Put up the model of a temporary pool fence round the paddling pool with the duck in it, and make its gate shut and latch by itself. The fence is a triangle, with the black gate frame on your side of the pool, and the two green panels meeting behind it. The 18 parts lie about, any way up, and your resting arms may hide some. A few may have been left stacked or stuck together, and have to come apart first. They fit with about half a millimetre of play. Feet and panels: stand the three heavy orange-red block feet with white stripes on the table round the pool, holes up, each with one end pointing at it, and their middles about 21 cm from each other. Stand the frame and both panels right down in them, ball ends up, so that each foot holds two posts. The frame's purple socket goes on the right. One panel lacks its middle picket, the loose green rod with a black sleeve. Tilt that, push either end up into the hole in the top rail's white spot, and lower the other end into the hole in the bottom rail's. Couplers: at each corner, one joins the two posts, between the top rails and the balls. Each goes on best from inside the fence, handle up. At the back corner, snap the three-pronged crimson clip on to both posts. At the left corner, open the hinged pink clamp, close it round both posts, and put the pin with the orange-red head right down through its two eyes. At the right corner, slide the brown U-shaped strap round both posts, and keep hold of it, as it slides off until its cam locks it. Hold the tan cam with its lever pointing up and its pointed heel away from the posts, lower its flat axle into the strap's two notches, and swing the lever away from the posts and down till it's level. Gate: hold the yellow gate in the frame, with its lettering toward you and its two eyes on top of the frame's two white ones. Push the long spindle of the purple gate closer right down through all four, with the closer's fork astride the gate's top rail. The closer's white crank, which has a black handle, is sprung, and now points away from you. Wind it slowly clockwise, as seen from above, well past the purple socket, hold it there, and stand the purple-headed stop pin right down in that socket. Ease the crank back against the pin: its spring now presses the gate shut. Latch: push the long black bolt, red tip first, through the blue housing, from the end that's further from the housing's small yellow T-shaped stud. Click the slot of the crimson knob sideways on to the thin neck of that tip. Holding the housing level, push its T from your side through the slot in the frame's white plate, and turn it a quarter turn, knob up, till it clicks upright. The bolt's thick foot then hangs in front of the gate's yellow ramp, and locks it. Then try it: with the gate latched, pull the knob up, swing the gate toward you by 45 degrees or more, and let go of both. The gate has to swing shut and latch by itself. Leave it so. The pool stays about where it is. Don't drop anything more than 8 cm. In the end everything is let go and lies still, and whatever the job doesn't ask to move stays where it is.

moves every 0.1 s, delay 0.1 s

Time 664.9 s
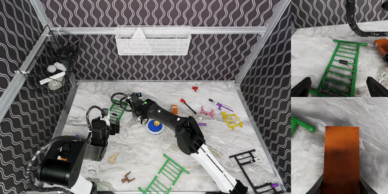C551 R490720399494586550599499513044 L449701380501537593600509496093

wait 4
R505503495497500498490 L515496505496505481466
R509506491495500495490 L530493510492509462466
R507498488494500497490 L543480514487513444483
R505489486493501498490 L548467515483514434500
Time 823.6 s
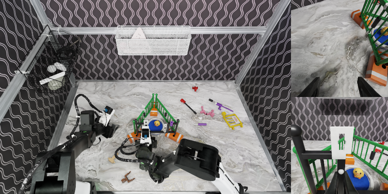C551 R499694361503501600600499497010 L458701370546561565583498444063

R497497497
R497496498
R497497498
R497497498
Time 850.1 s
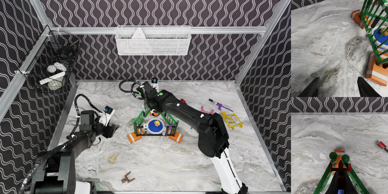C551 R511686400508571569600496492009 L458701370546561565583498444063

R498500494
R497500494
R497500495
R498500495
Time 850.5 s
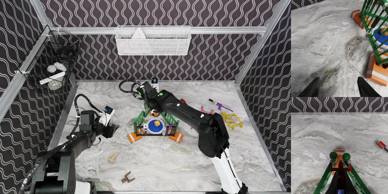C551 R511686400509572569600496492009 L458701370546561565583498444063

R498500496
R498500497
hold
hold
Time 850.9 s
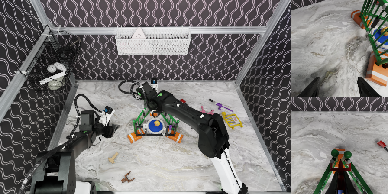C551 R510686399508572569600496493009 L458701370546561565583498444063

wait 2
R501498502502501501491
R500497504504503502491
R500498504504503502491
R500498505505504502491
R500499505505504502491
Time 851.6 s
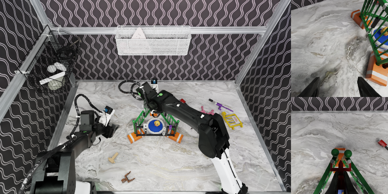C551 R510686398508572569600497492009 L458701370546561565583498444063

R500499506505504501491
R501499509505503501491
R503498512505503501491
R503498512505503501491
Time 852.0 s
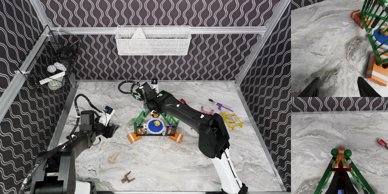C551 R510686398508572569600497491009 L458701370546561565583498444063

R502498512505503501491
R502498512505503501491
R502498512505503501491
R502498512505503501491
R502498512505503501491
R502498512505503501491
R503499510504503500491
R504502506502503499491
R504503503
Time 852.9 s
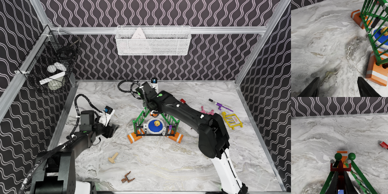C551 R509685400507570572600500491009 L458701370546561565583497444063

R505502503
R505500503
R505498502
R505498502
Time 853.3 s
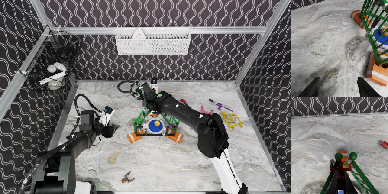C551 R509686400507570571600500490009 L458701370546561565583497444063

R505498502
R505498502
R504499502
R504499502
R504499502
R504499502
R504498502
R504499502
